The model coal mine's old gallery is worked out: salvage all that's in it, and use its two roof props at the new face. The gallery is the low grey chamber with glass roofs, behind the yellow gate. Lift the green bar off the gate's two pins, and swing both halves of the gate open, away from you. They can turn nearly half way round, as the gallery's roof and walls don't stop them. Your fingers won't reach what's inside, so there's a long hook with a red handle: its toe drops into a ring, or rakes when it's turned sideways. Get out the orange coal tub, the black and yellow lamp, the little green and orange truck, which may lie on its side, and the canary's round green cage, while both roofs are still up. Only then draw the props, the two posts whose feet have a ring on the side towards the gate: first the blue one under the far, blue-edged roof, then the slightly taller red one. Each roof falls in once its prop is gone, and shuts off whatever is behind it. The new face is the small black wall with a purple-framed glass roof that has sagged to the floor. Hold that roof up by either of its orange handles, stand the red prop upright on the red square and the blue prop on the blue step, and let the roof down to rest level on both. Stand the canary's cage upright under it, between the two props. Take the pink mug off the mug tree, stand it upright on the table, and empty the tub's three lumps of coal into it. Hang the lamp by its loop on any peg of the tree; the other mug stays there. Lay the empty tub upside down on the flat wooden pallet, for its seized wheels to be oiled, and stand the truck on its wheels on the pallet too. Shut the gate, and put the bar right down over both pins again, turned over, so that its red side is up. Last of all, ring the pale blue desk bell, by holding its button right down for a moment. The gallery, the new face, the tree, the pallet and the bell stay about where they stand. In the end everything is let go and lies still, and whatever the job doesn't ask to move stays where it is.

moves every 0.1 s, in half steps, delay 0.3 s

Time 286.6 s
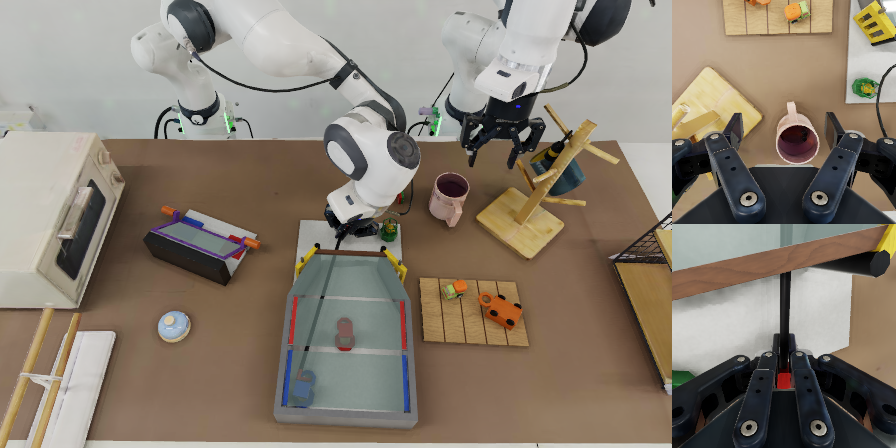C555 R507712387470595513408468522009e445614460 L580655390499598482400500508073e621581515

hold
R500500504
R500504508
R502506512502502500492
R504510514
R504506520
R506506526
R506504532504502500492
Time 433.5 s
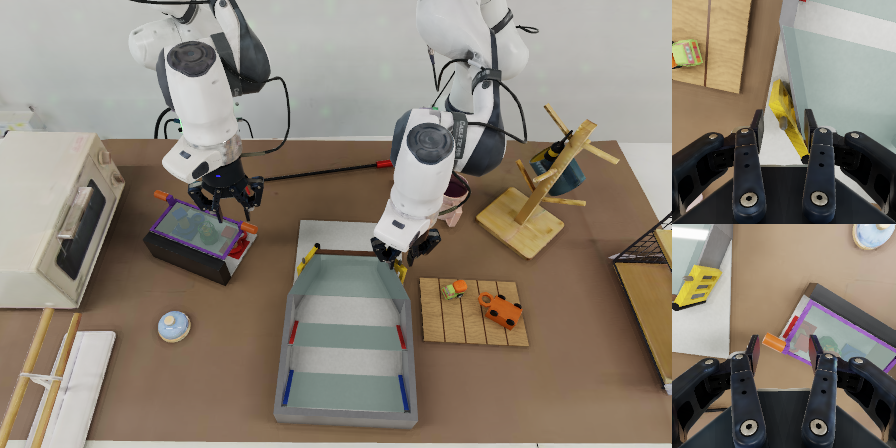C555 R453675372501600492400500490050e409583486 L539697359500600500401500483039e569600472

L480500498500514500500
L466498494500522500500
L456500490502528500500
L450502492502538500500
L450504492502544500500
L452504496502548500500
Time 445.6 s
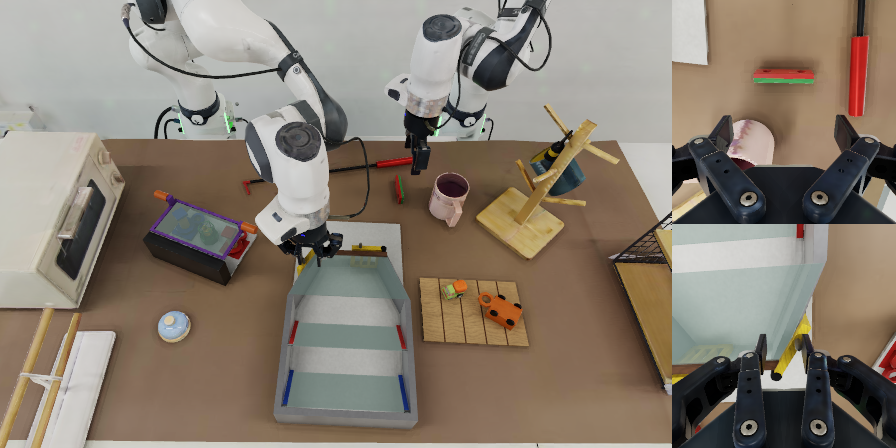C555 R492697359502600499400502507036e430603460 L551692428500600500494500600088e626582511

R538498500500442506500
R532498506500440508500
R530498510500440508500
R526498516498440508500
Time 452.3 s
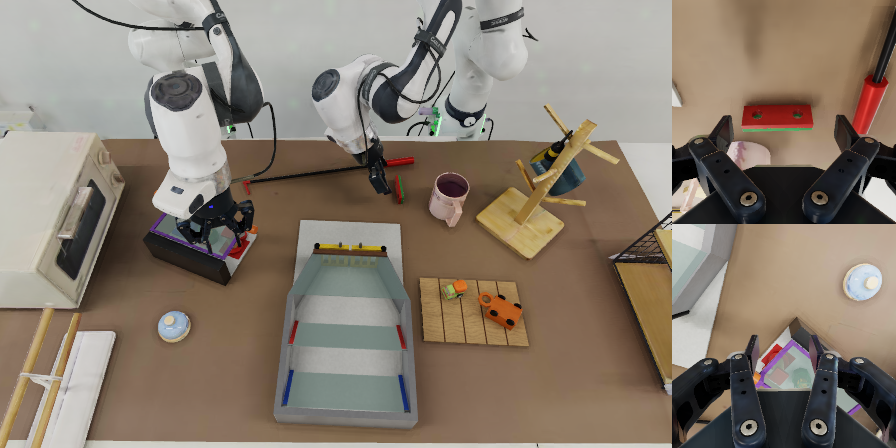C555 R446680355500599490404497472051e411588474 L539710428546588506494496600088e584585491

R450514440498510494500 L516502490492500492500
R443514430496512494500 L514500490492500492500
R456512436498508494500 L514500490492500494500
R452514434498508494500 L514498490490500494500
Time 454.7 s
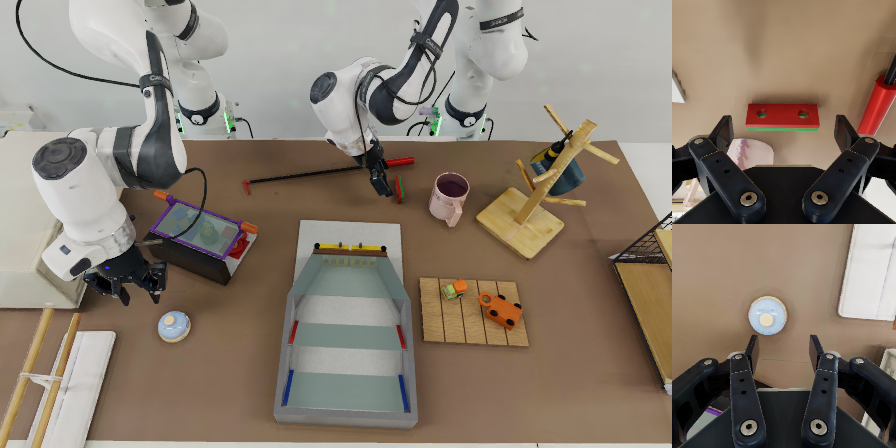C555 R411690334500599487400499490051e406597459 L540711427549587504494499600088e583585491

R506498480 L508500500
R506500486 L506500500
R506500494 L504498500
R506498500
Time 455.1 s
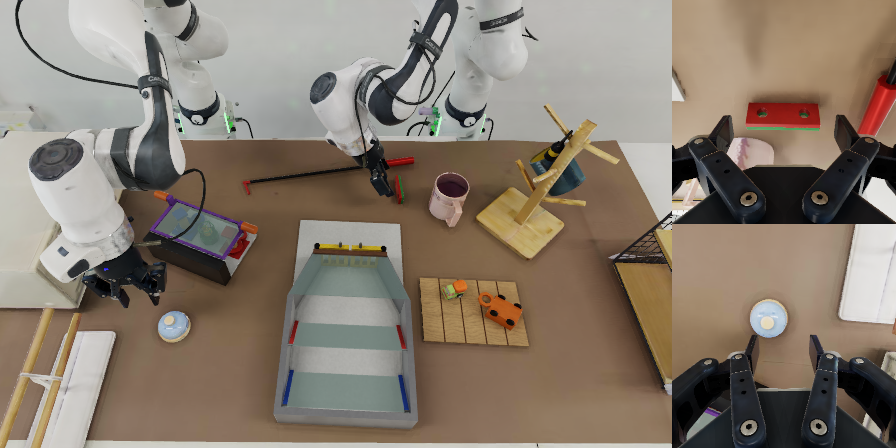C555 R411689331501599486400500490051e406598458 L541711427550587503494500600088e583585491

R506496504
R504496504
R504496504
R504498506
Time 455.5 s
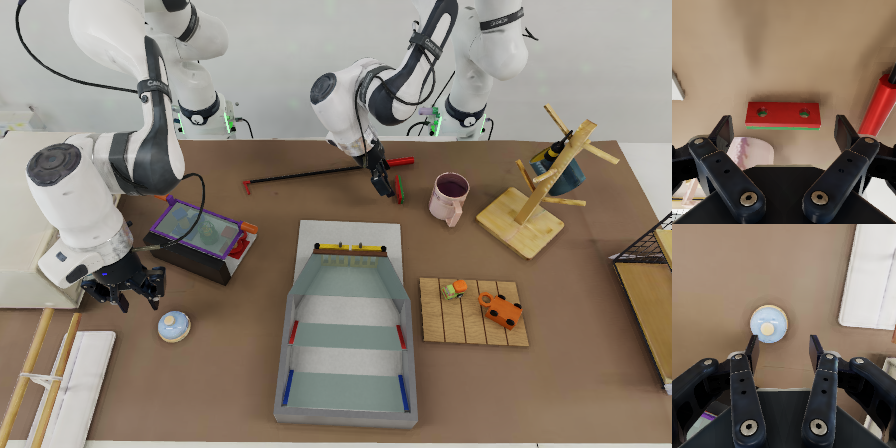C555 R412690330501599486400500490051e406599457 L541711427550587503494500600088e583585491

R504498506
R504498506
R504498506
R504498506
R504498504
R504498504
R502498502
hold
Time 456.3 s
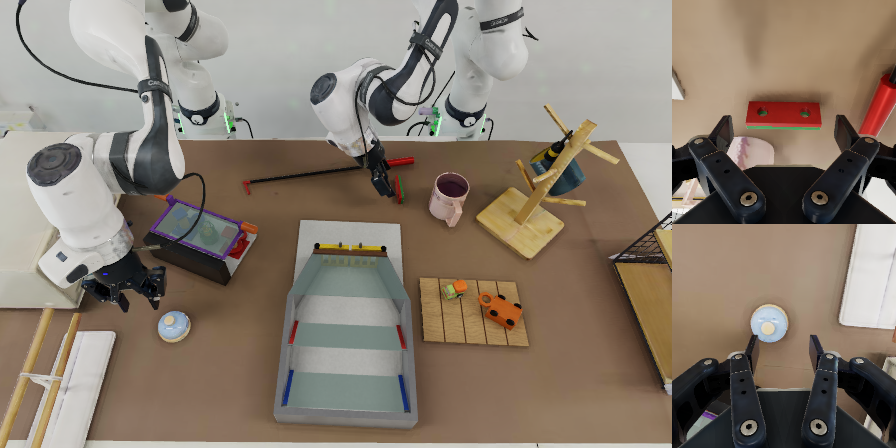C555 R412690331501599486401500490051e406599457 L541711427550587503494501600088e583585491

hold
hold
hold
hold
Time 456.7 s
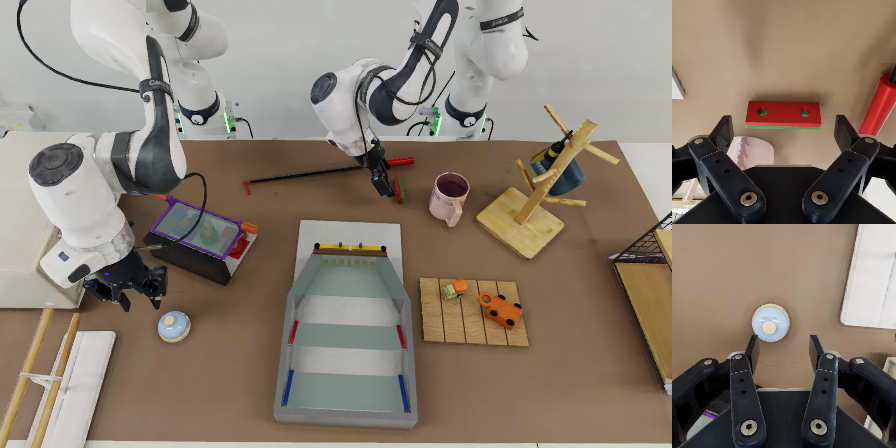C555 R412690331501599487401500490051e407599457 L541711427550587503494501600088e584585491

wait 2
L502506500
L504510500
L508516500
L508520498
L510524498
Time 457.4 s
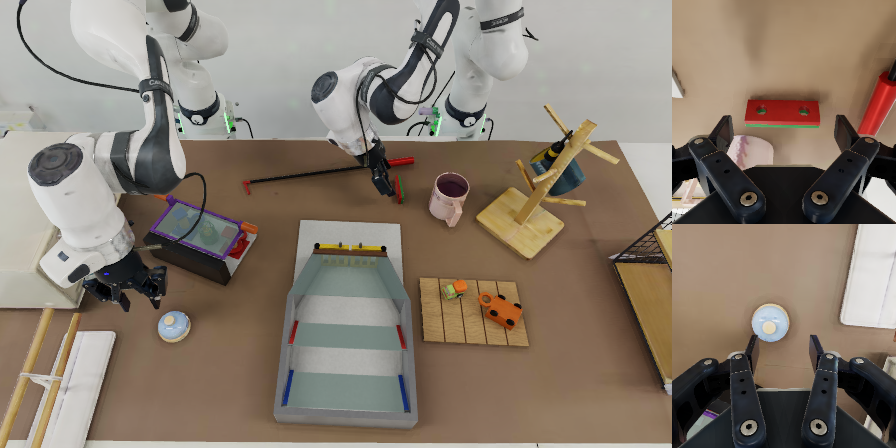C555 R412690331501599487401500490051e407599457 L542711427550587503494500600088e584585491

L510524498
L510526496
L510526496
L506520494
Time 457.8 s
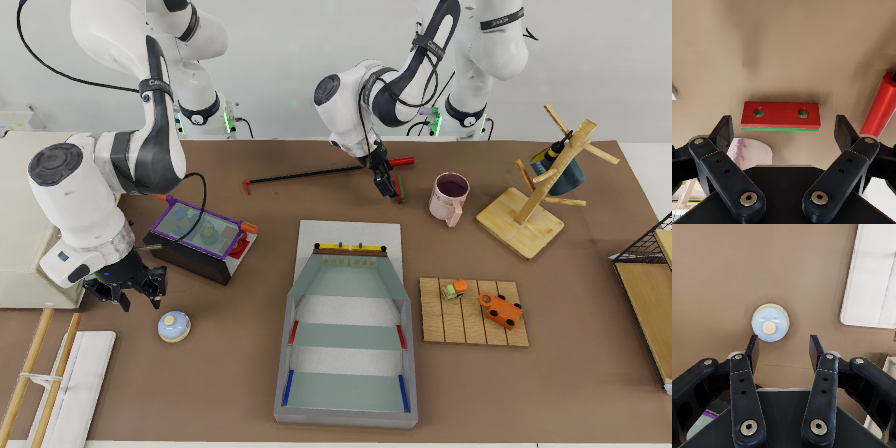C555 R412690331501599487401500490051e407599457 L544713428550587503494500600088e584585491

L506520494
L504522494
L504520494
L506522492
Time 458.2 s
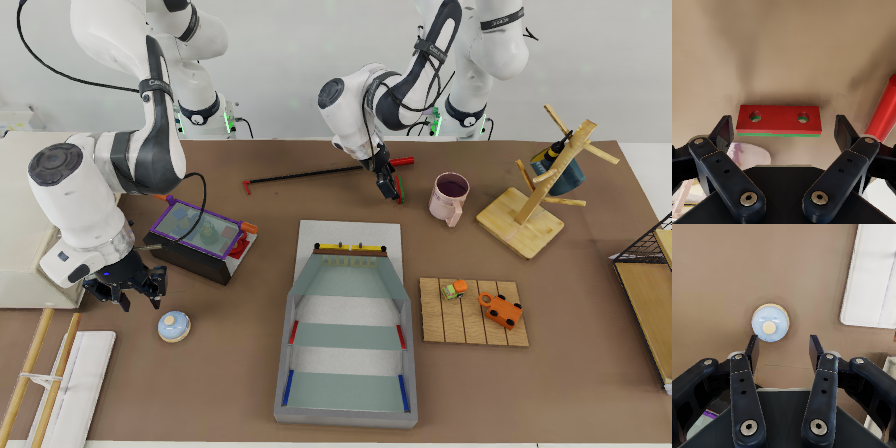C555 R412690331501599487401500490051e407599457 L545715428549587503494500600088e584585491

L506524492
L506524492
L504520492
L500516490
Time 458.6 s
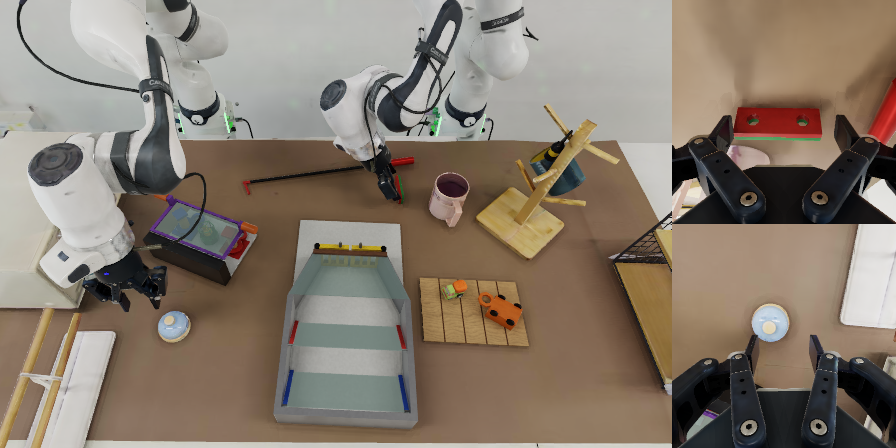C555 R412690331501599487401500490051e407599457 L546717429549587502494500600088e584585491

L498514490
L498512488
L498512488
L498512488
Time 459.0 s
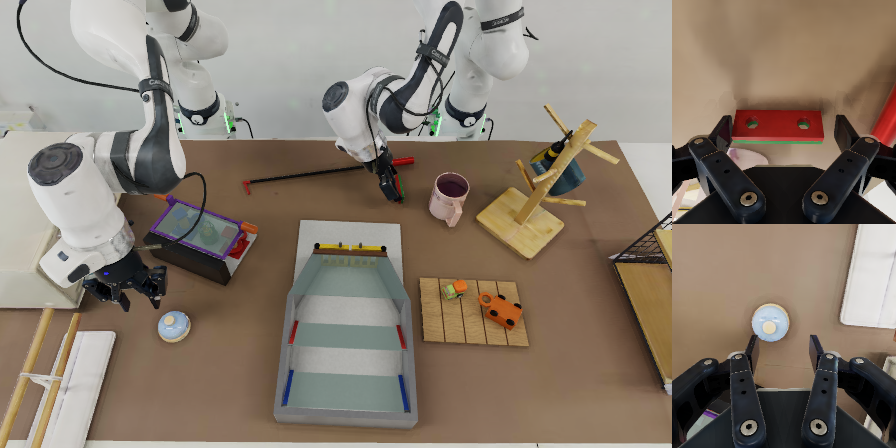C555 R412689331501599487401500490051e407599457 L547718429549587502494500600088e584585491

L498512488
L498512488
L498512490
L498510490
L496506492
L496502492
L496498492
L496498492
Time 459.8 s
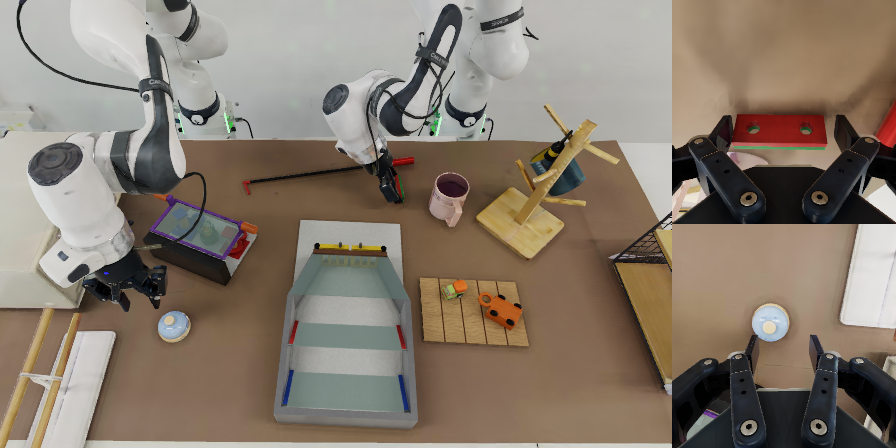C555 R412689331501599487401500490051e407599457 L547720429549587503494500600088e583586490

L496498494
L496498496
L496498496
L496498498
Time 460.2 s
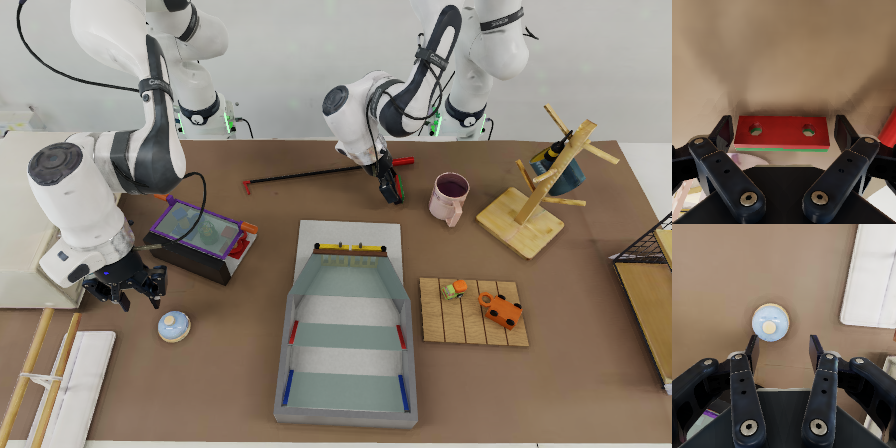C555 R412689331501599487401500490051e407599457 L547719428549587503494501600088e583586490

L498500498
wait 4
L498498498
hold
hold
hold
L498498502502500498460
L498498502502500498460
L500498502502500498460
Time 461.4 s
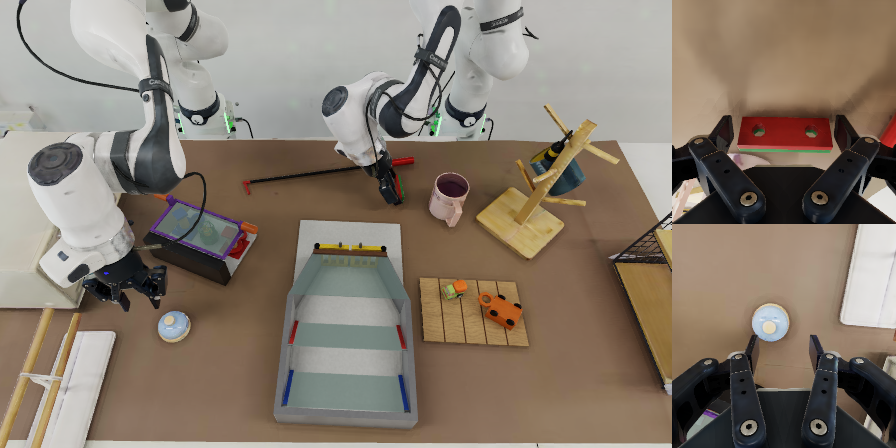C555 R412689331501599487401500490051e407599457 L547720427549587502494501600088e582586490

L500498504502500498460
L502498504502500498460
L502498504502500498460
L502498504
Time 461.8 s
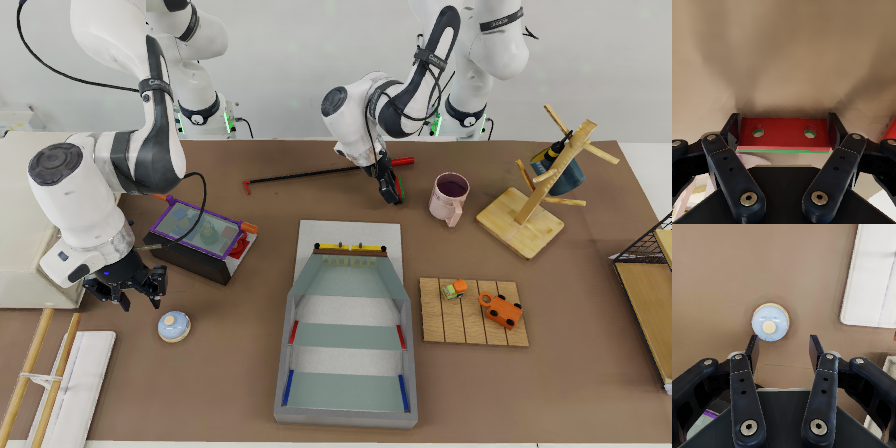C555 R412689331501599487401500490051e407599457 L546720427549587502494501600076e582586490

L502498504
L502498504
L502498504
L500498504
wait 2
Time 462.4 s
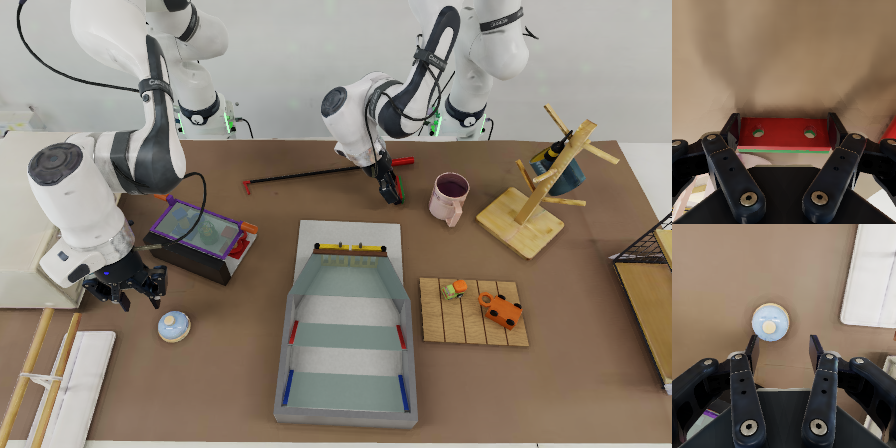C555 R412689331501599487401500490051e407599457 L547720427550587503494501600076e582586489

hold
hold
hold
hold
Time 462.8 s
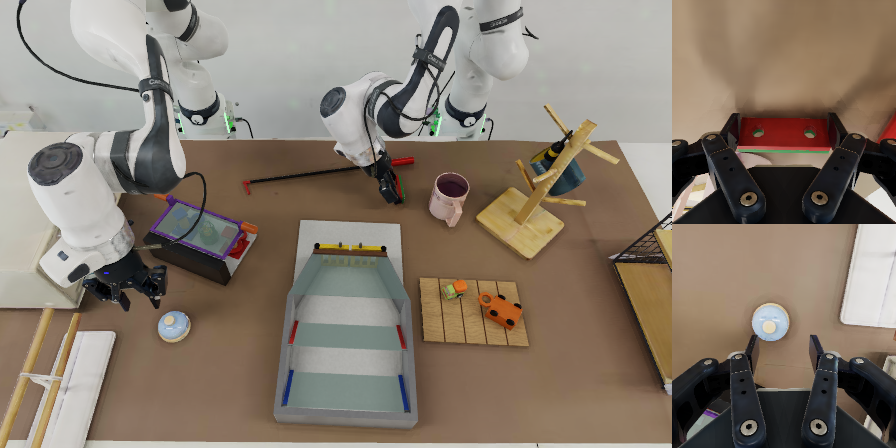C555 R412689331501599487400500490051e407599457 L546719427550586503494501600076e582586490

L490484502
L480466500
L468444492494494508490
L458428484488488516490
L464430478480478526490
L476436476474472532490
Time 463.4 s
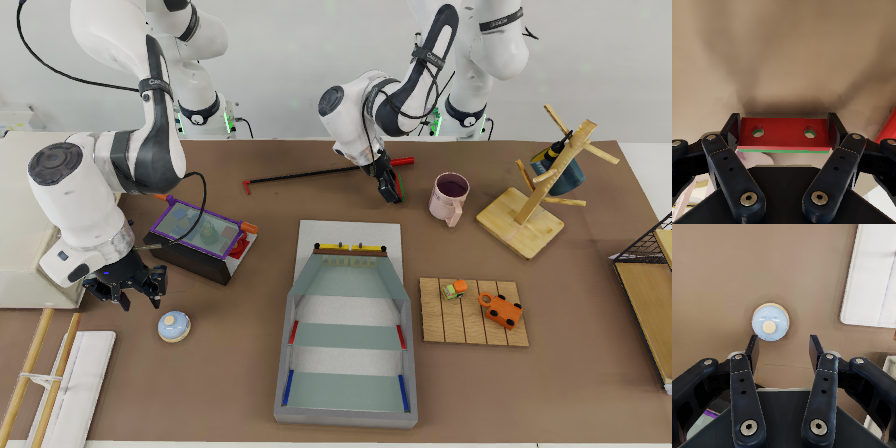C555 R412689331501599487400500490051e407599457 L545717426551586502494501600076e583586490

L486446476470468536490
L492456474468466538490
L498464474468468538490
L502466472466468538490
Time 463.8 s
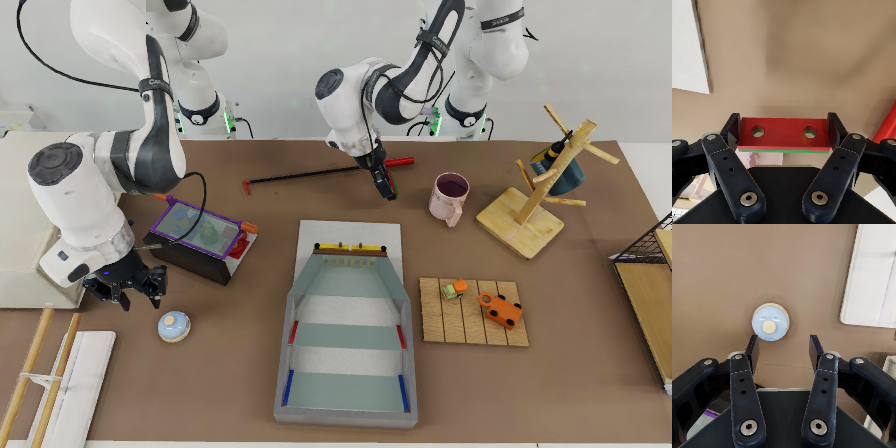C555 R412689331501599487400500490051e407599457 L539707420541591496483512598076e587584492

L502466470464470538490
L502464470464470538490
L502462472464470536490
L504460472464470536490
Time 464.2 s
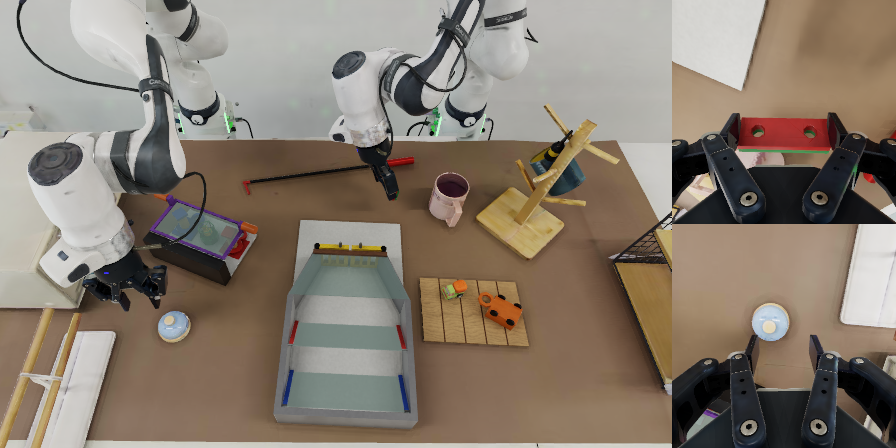C555 R412689331501599487400500490051e407599457 L536703414527595488465522591076e594582495

L502460472464470536490
L502460474464470538490
L500460474464470538490
L500460476466470538490
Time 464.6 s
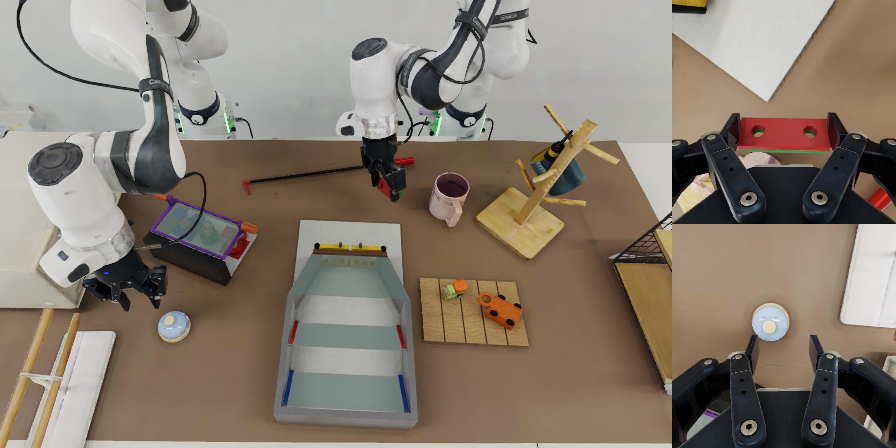C555 R412689331501599487400500490051e407599457 L535698407515595474447530580076e601581498

L500458476466470538490
L498458478466470538490
L496456478466472536490
L496458480466472536490
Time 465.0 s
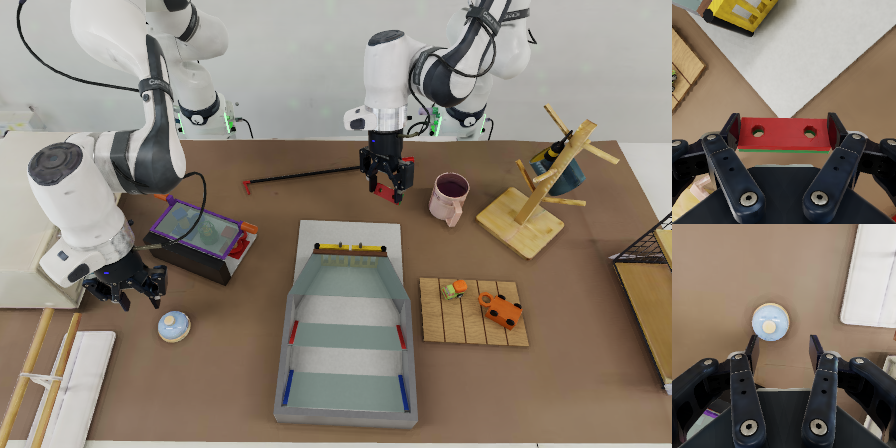C555 R412689331501599487400500490051e407599457 L533692399504590458429532562076e605580500

L494456478466472536490
L494458478466472538490
L490460476468472538490
L486460472468472538490
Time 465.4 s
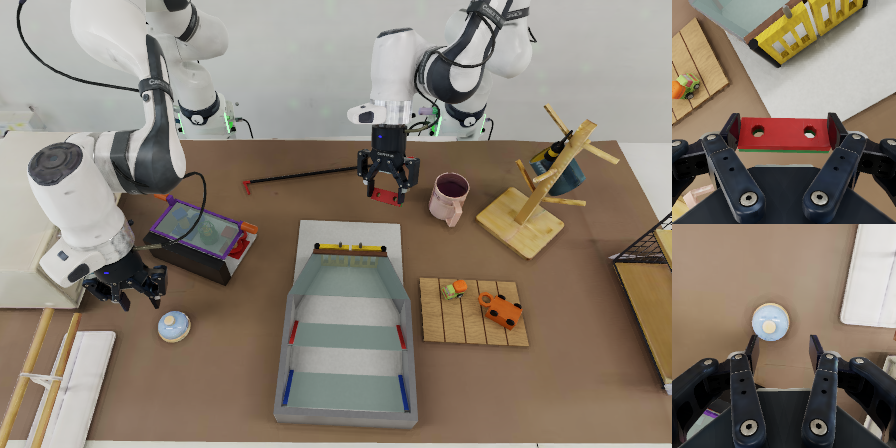C555 R412689331501599487400500490051e407599457 L532688393499583444417530547076e605580502

L474462464468472536490
L462464454468474536490
L446478444470476532490
L436490436474478528490
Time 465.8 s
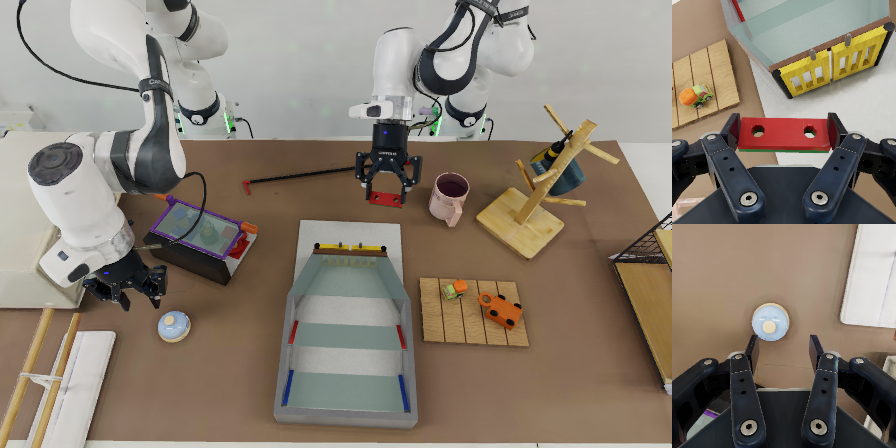C555 R412689331501599487400500490051e407599457 L531683388495571430407522528076e604580502

L429502431478480526490
L423510431480482524490
L422512433482484522490
L426510439482486520490
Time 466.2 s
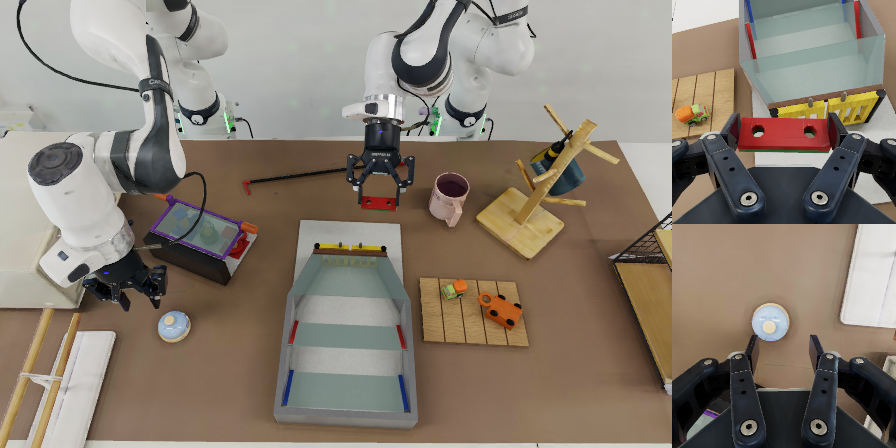C555 R412689331501599487400500490051e407599457 L524679379496558419401510512076e598582497

L438506454486492516490
L456502472490496512490
L472498488494500508490
L484494498496502506490
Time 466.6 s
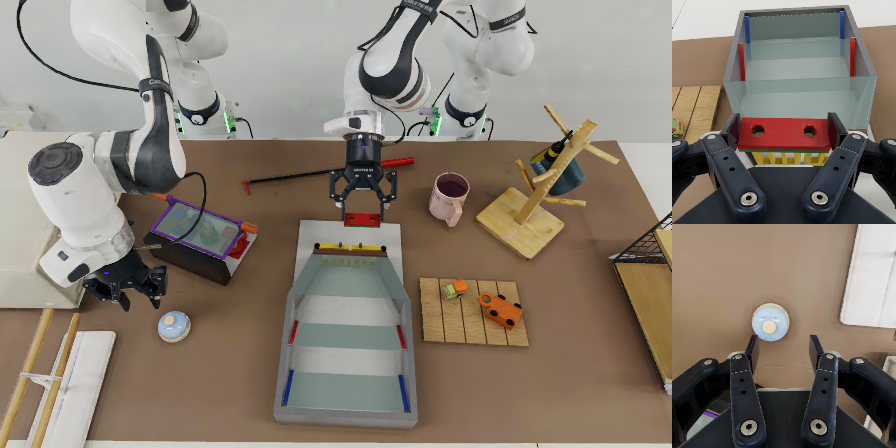C555 R412689331501599487400500490051e407599457 L515681370499552414400503503076e590584490

L490492504
L490502504
L492514504
L492524502
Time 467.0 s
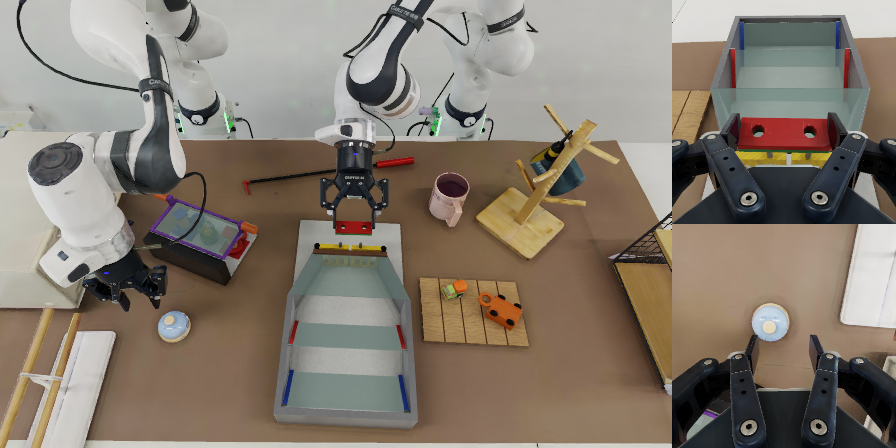C555 R412689331501599487400500490051e407599457 L513681368499551414400502502076e587585487

L492532500
L492534500
L492524500
L492518498
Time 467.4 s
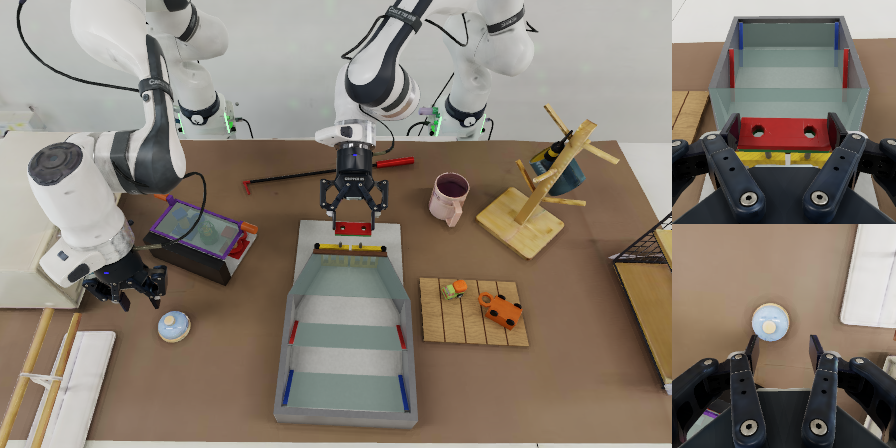C555 R412689331501599487400500490051e407599457 L513683368498550413400501503076e587586486

L490514498
L492514498
L492518498
L492518498
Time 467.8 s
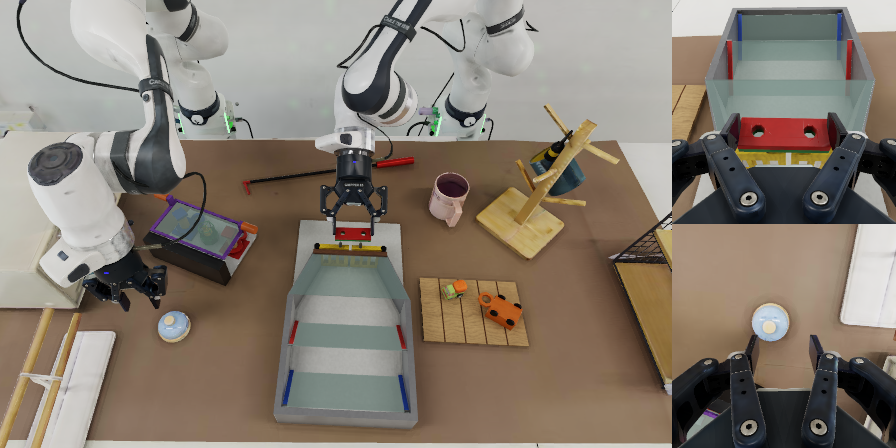C555 R412689331501599487400500490051e407599457 L513687368499550414400502503076e585587485

L492512498
L492508498
L492502500
L494500500
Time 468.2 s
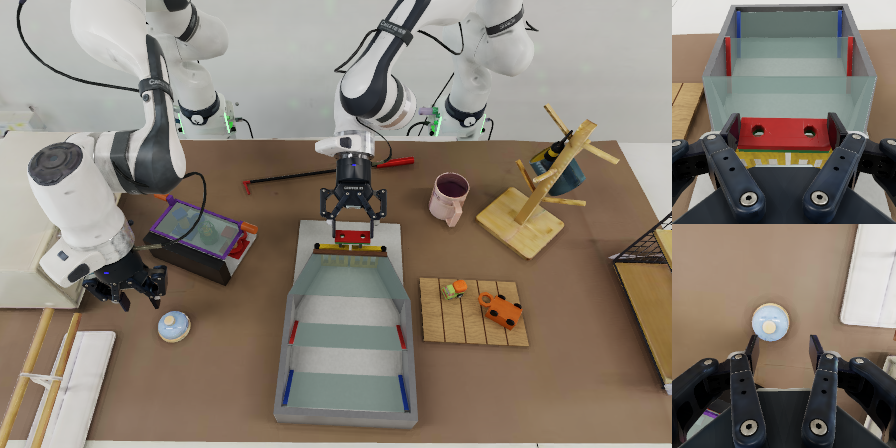C555 R412689331501599487400500490051e407599457 L513689368499550413400502503076e584587484

L494500500
L494500502
L494500502
L494500502
L494500502
L494500502
L496502502
L496502502
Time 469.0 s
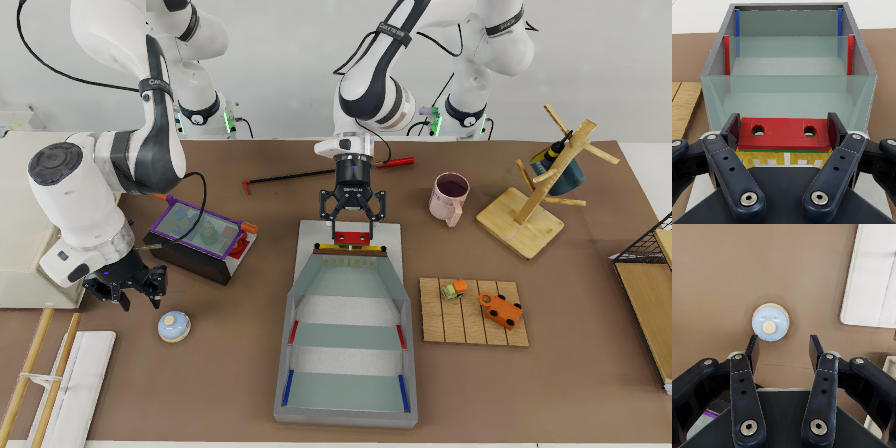C555 R412689331501599487400500490051e407599457 L513689367498550413400501503076e584588483

L498504502
L498504502
L500504502
L500504502
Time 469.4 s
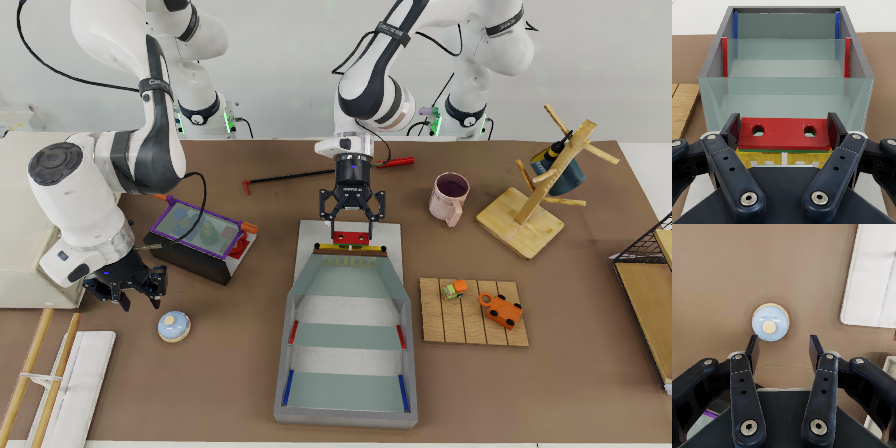C555 R412689331501599487400500490051e407599457 L512689367497549413400500503076e584588483

L500504502
L498504502
L498506500
L496508500
L496510498
L496508498
L496506498
L496508498
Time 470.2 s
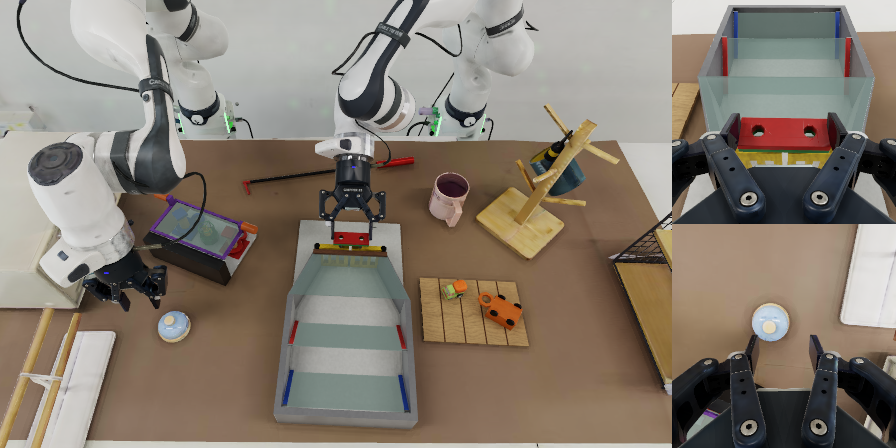C555 R412689331501599487400500490051e407599457 L513690367497549413400500503076e584588483

L496512498
L496518498
L496522500
L496518500
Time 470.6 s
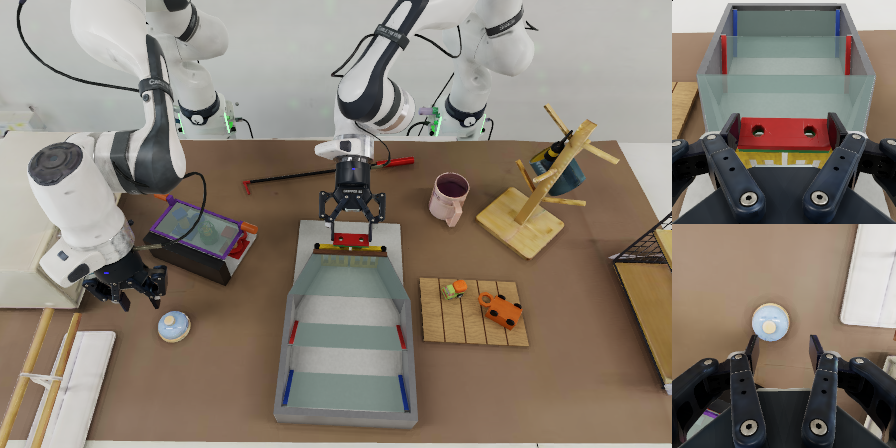C555 R412689331501599487400500490051e407599457 L513691367497549413400500503076e583588482

L496518502
L498516502
L498512502
L500512504
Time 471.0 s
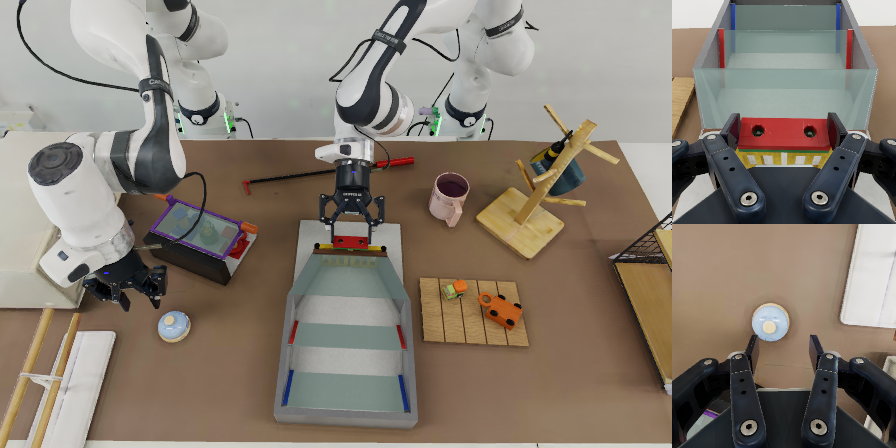C555 R412689331501599487400500490051e407599457 L512693367497550413400500504076e582589481

L500514506
L500512506
L500510506
L500510506
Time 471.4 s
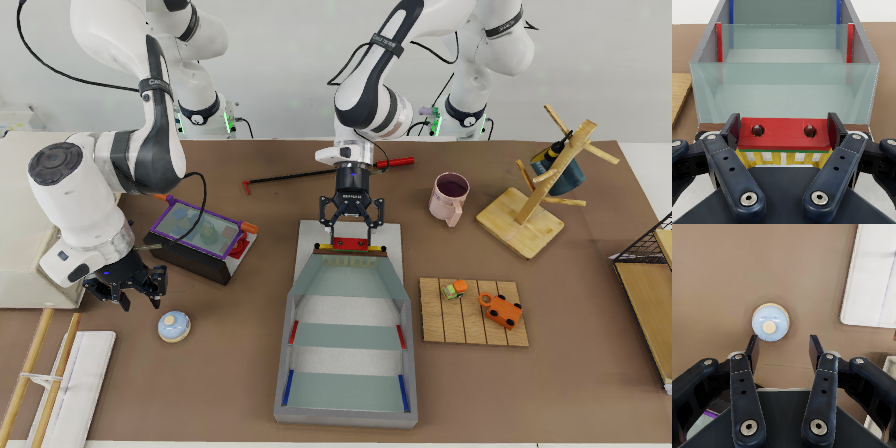C555 R412689331501599487400500490051e407599457 L512695367497550413400500504076e582589481

L500510506
L500510506
L500510506
L500510506
L500510506
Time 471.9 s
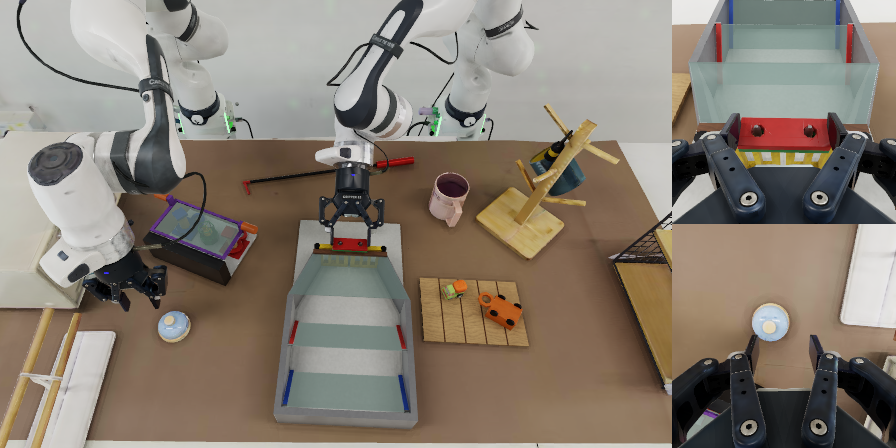C555 R412689331501599487400500490051e407599457 L512695367497549413400500504076e581589481

L500510506
L500510506
L500510506
L500506506502500498514
L500502506502500498512
L500502506502500498512
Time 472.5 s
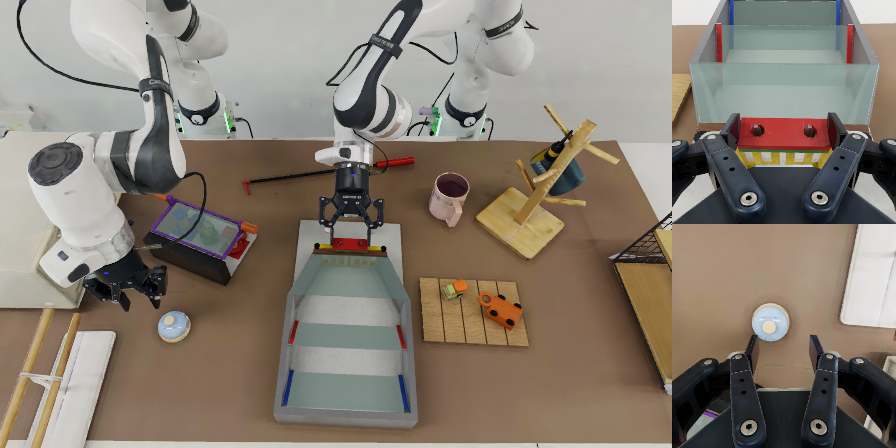C555 R412689331501599487400500490051e407599457 L512695367497549413400500504076e581590481

L500502506502500498510
L504496502
L506490498
L508484506
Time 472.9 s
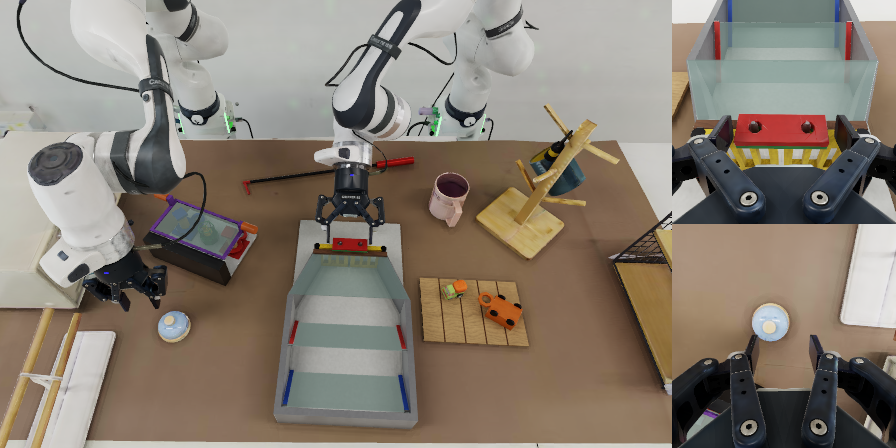C555 R412689331501599487400500490051e407599457 L511697368496550413400500504088e581590480

L508480512
L508474522
L508468532
L512458552
L515448568
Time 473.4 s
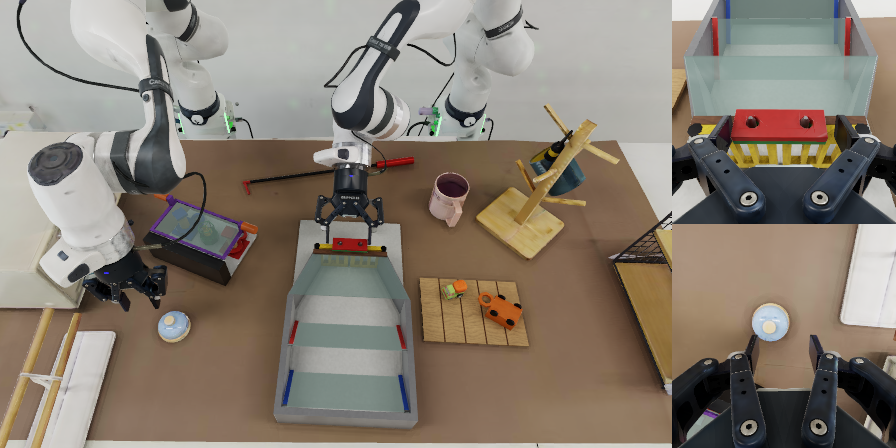C555 R412689331501599487400500490051e407599457 L511697369496550413400500505088e581589481

L523438586504498498500
L535430596506498498500
L541436588506498496500
L565440580512502496500
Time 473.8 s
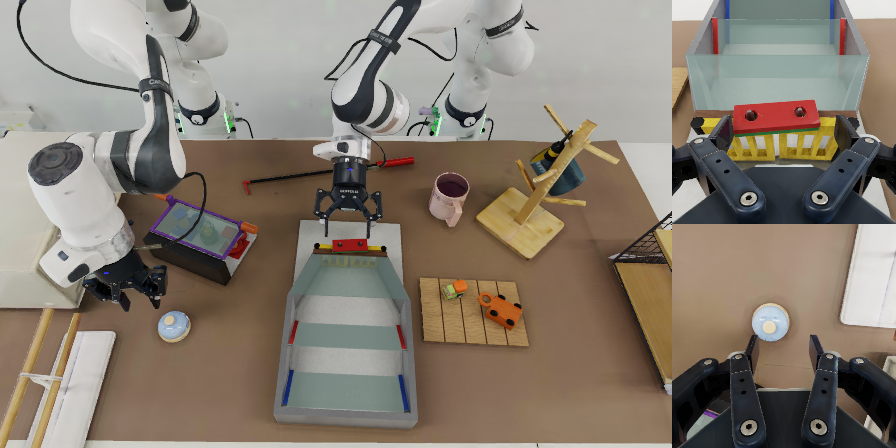C555 R412689331501599487400500490051e407599457 L510694374495550414400499505088e584587484

L581448573520504494500
L595452571528508494500
L584460555524506496500
L588458553524506498500
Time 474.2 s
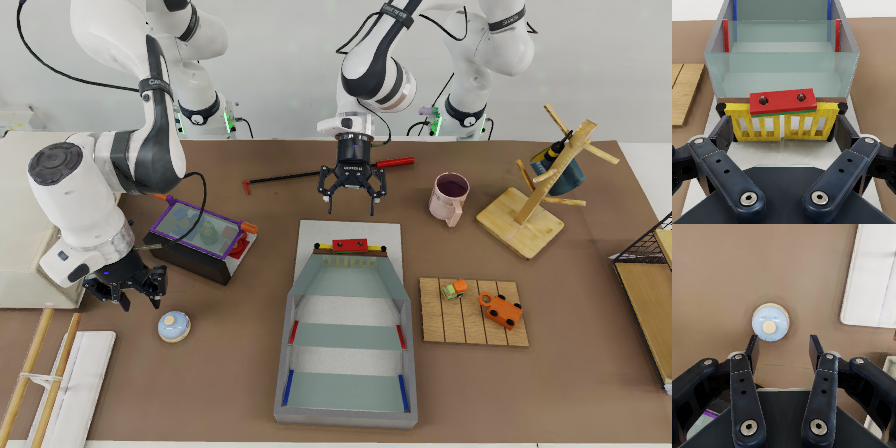C555 R412689331501599487400500490051e407599457 L514687384495554416400501506088e592583493

L588460559524508500500
L590460565528510500500
L576464555522508500500
L578460557522508502500
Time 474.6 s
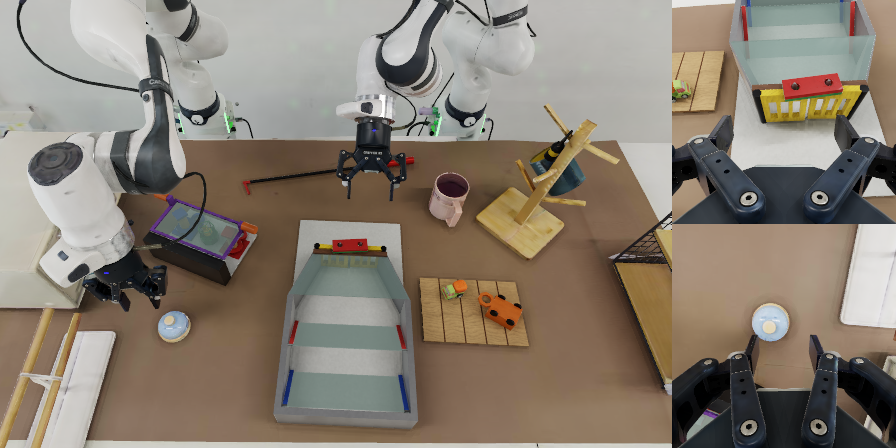C555 R412689331501599487400500490051e407599457 L525682389495563423400503509088e602580502

L580462563524510502500
L580462567526512502500
L566466560522512504500
L558470560520510504500
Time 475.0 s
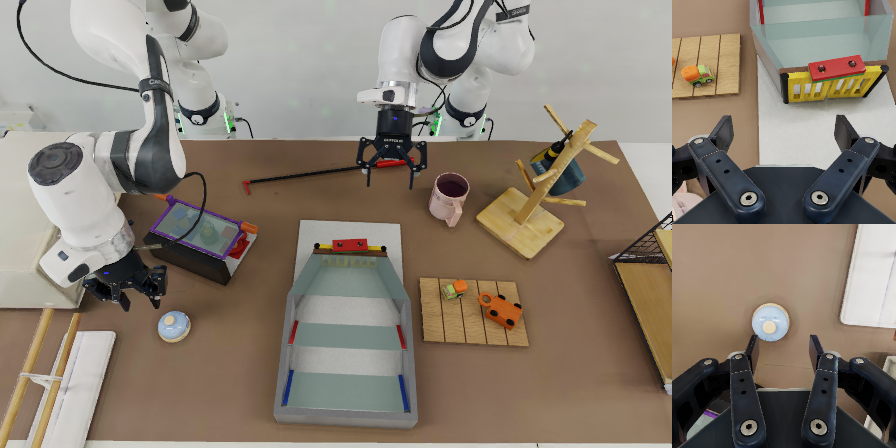C555 R412689331501599487400500490051e407599457 L536678394494572431401504512088e612580511

L550476560518508504500
L542482556518508504500
L536484550518508504500
L530488546516508504500
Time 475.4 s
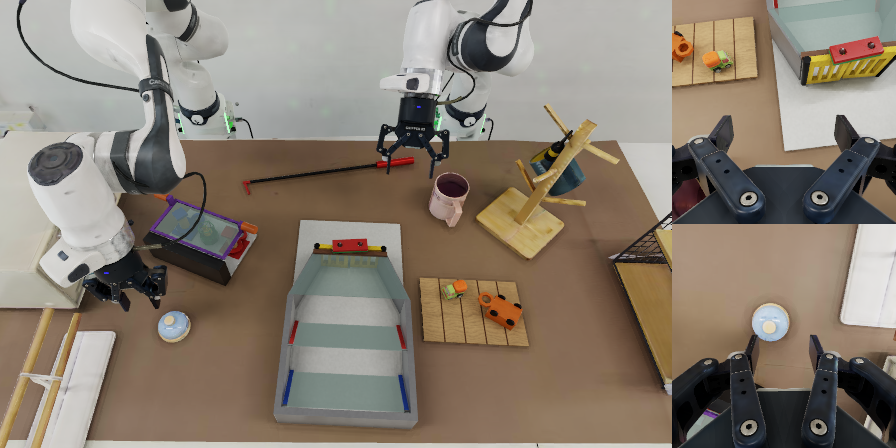C555 R412689331501599487400500490051e407599457 L546673399493578438401504516088e624582519

L524490542514508504500
L518492540512506506500
L516494538512506506500
L514494538512506506500
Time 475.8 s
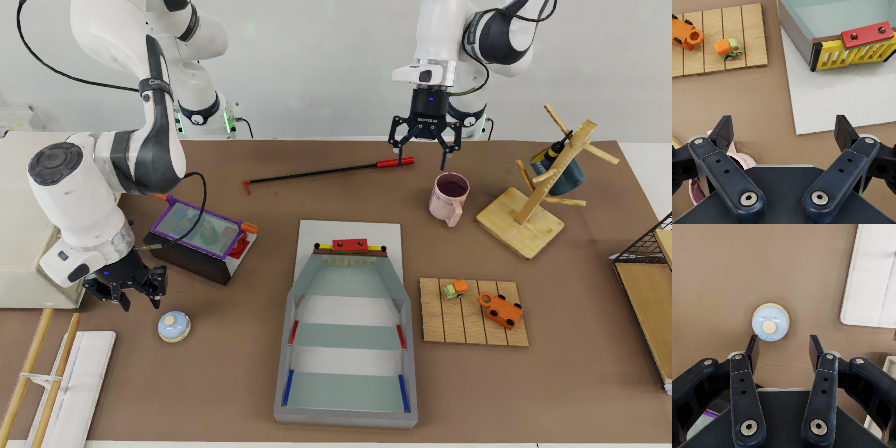C555 R412689331501599487400500490051e407599457 L551671402493581442402504518088e630584522

L514494538514508506500
L510496536512508506500
L506498532510506508500
L502500530508506508500
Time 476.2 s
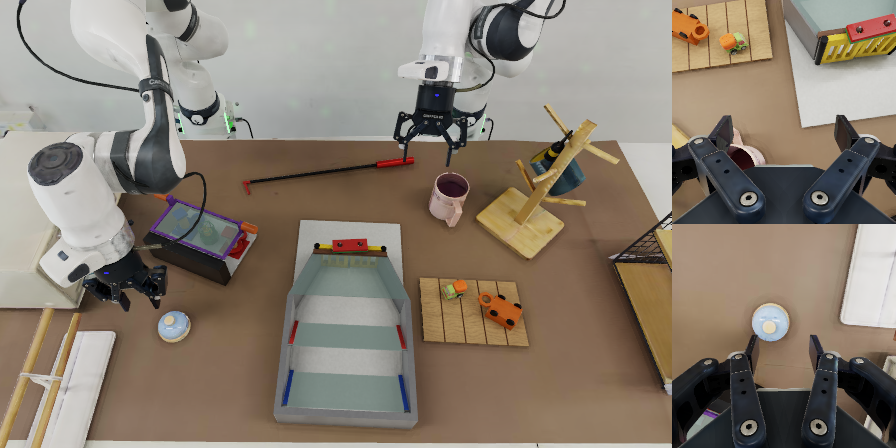C555 R412689331501599487400500490051e407599457 L553670403493583444402504518088e633586524

L498502530508506508500
L498502528508506508500
L498502528508506508500
L498500526508506508500
